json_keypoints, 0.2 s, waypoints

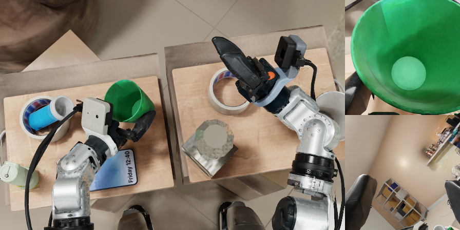R 395 -84 287, 62 64 45, 63 -7 -78, 75. L 375 68 99, 69 -62 -37, -51 -78 37, 68. Camera 150 31 920, 24 -4 -97, -15 -99 0
{"right": {"points": [320.3, -160.9, 233.2, 365.5, -80.9, 323.7, 424.7, -87.0, 250.2]}, "left": {"points": [292.6, 143.3, 142.9, 353.1, 34.3, 115.1, 397.8, 102.6, 83.0]}}

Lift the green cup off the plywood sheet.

{"right": {"points": [321.9, -160.1, 236.4, 365.0, -77.1, 325.5, 427.4, -87.8, 253.9]}, "left": {"points": [296.1, 150.0, 132.9, 365.7, 50.8, 116.7, 389.6, 82.7, 91.7]}}
